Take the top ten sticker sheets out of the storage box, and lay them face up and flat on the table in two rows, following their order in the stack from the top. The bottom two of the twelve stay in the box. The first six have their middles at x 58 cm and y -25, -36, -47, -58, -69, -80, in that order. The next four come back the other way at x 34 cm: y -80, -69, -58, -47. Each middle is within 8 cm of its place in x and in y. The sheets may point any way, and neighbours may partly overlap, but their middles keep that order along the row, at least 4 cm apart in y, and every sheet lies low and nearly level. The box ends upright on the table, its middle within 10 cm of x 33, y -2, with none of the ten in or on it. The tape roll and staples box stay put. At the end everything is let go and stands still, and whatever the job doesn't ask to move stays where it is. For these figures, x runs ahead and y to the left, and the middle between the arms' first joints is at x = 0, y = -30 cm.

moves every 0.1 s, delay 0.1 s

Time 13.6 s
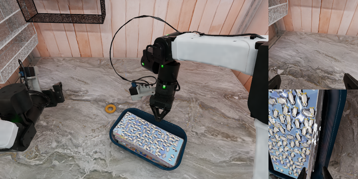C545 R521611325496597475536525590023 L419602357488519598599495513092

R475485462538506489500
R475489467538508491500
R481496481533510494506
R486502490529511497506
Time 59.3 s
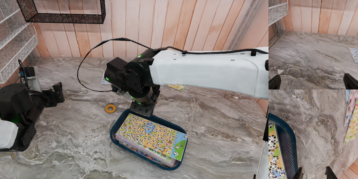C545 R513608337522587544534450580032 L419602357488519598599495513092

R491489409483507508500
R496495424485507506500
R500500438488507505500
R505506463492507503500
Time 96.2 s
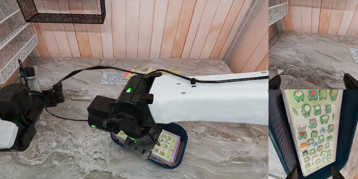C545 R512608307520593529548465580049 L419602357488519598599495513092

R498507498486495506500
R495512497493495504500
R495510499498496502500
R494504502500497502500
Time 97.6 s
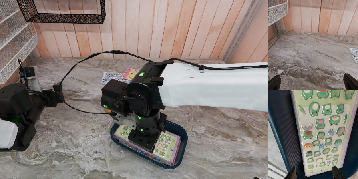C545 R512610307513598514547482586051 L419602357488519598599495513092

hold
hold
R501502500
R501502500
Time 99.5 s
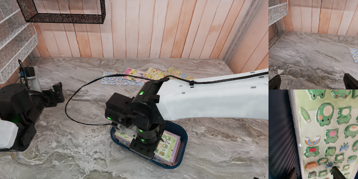C545 R513621307511598516544481588051 L419602357488519598599495513092

R504505498
R504505497
R505505497
R504504497
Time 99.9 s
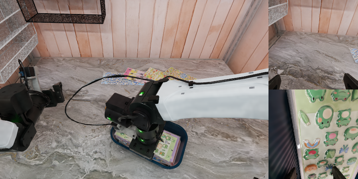C545 R512622307511598516544480588051 L419602357488519598599495513092

R504504497
R504504497
R503503497
R503503496
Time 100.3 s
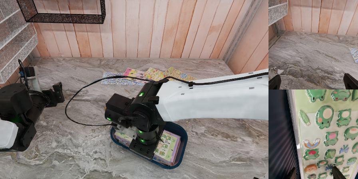C545 R512622308511598517543480588051 L419602357488519598599495513092

R503503496
R503503496
R503503496
R503503496
R503503496
R503503496
R504503499
R506503501
R507503503
R508503505
R508503507
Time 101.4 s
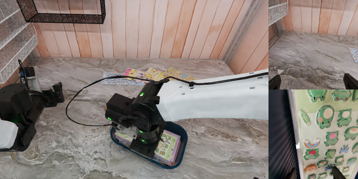C545 R513622308511598517542480588051 L419602357488519598599495513092

R508503507
R506503505
R505503503
R503502501495501501500
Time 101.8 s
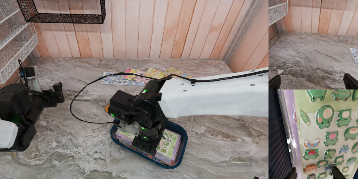C545 R514622310511598517542480589051 L419602357488519598599495513092

R503502500492501503500
R503502500493501503500
R502502499494501502500
R501502498496501501500
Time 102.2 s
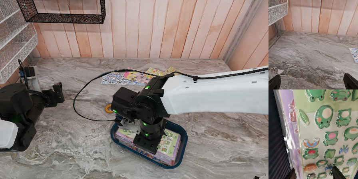C545 R515622311510599514542483589051 L419602357488519598599495513092

R501502498496501500500
R501502498497501500500
R501502498497501500500
R501502498497502500500
R501502498497502500500
R501502498497501501500
R501502498497501500500
R501502498497501500500
R501502498497502500500
R501502498497502500500
R500502495499501499486
R499502493501501498486
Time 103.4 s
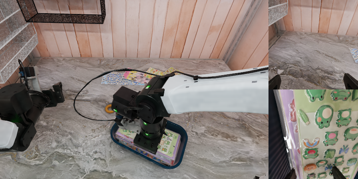C545 R515622311510599514542483589049 L419602357488519598599495513092

R497503490503501497481
R497503490506502496488
R497503490508502495485
R498504492509503495491
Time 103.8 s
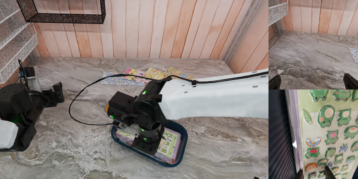C545 R514621309512597520540476589028 L419602357488519598599495513092

R498504492511503494490
R499504493513503493494
R499504493516503491492
R499504494518503490495
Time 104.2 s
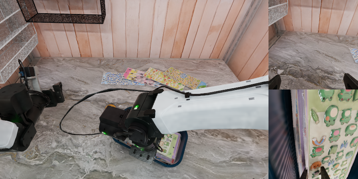C545 R513621308518592534537461585017 L419602357488519598599495513092

R500501495517504491500
R500498496513504493500
R500497495510504495486
R500496495509503495486
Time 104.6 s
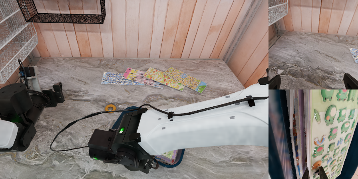C545 R513621307526582551533443575012 L419602357488519598599495513092

R499493494508502496489
R499491495507502496490
R499486495505502497491
R499481497504502499492
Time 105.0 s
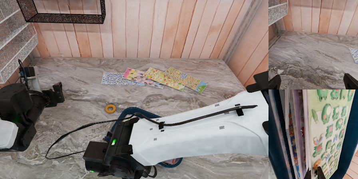C545 R513620306530576558531435570008 L419602357488519598599495513092

R500474499504502500492
R500467502505502501492
R502457507506501501493
R504448512508501501493
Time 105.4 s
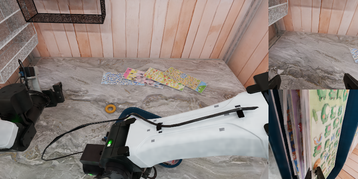C545 R514617306532575558529434569007 L419602357488519598599495513092

R505445514508501501494
R505446515509500501494
R506458513507501500494
R506469510506500500494
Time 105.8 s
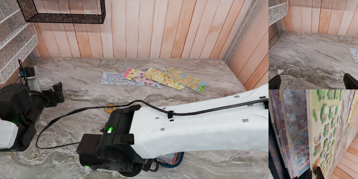C545 R514608307532573561530432567006 L419602357488519598599495513092

R503476507505500500494
R501479506505500501494
R501479506505500502494
R499479506505500502494
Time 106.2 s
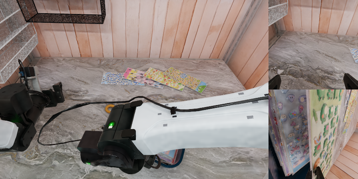C545 R515606308534572561528430566006 L419602357488519598599495513092

R499482505504500503494
R500487504503500502494
R501494502
hold
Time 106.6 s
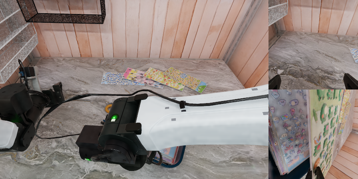C545 R515601310532570564529429564006 L419602357488519598599495513092

hold
R499502500
R499502500
R499502500
R499502500
R499502500
R499502500
R499502500
R499502500
R497509497499501501494
R494515494497501502494
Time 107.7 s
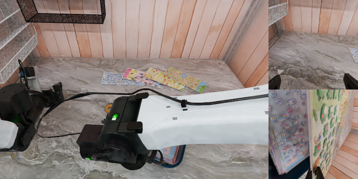C545 R515600310532570564530428563006 L419602357488519598599495513092

R491526491494502503494
R490536487491502503495
R492542487489501503495
R495543487488501504495
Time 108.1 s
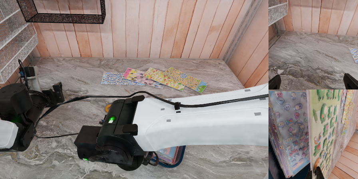C545 R512605309530573562534431564006 L419602357488519598599495513092

R497538489488500504495
R497533491489499503495
R498524493491499501495
R499517494493498500495
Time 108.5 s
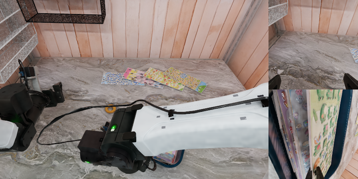C545 R512613307528578556537438569006 L419602357488519598599495513092

R498515494494499500495
R499514494494499500495
R499513494495499500535
R499513494495499500535
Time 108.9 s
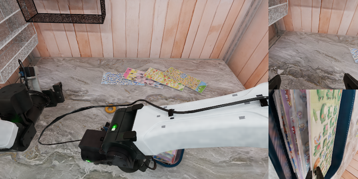C545 R511613307527579555537439570010 L419602357488519598599495513092

R500510495496499499525
R502508495496499498500
R503508496497499497500
R504507497498499497500
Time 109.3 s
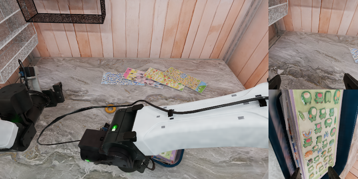C545 R510615306526581553539441571039 L419602357488519598599495513092

R503505498499499498500
R502502498
R501502498
R500501498
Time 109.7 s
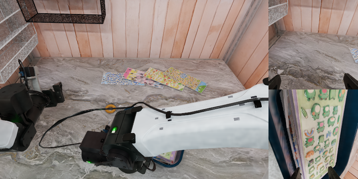C545 R511616306527581552537441572039 L419602357488519598599495513092

hold
R499492497
R498484495
R499476497492500503506
R499469500486501507506
R500465505478500511512
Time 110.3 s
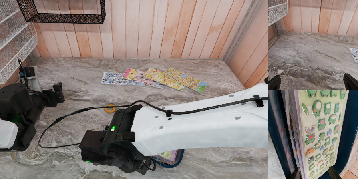C545 R511615305528583548537444575043 L419602357488519598599495513092

R504463509473500515509
R504474507476499513509
R502487502480497511505
R499500497487495507500
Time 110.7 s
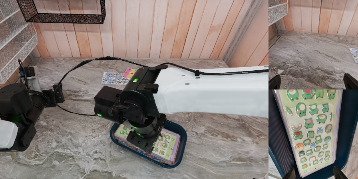C545 R513609309519595526547468583056 L419602357488519598599495513092

R496506495493495505500
R497503497498496504500
R496498500500498503500
R495493503502499503500
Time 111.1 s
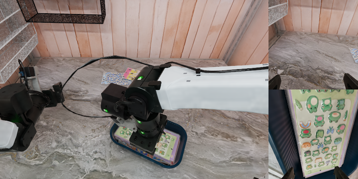C545 R514612307516597516544478587057 L419602357488519598599495513092

R495492504502499503500
R496492504502499503500
R496491504502499503500
R496492504502500503500
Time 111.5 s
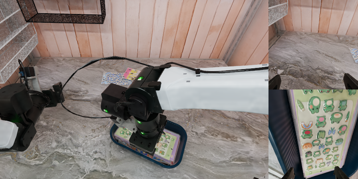C545 R513612307516597516543479587057 L419602357488519598599495513092

R497492503502500503500
R497492503502500503500
R497493503502500502500
R498495503
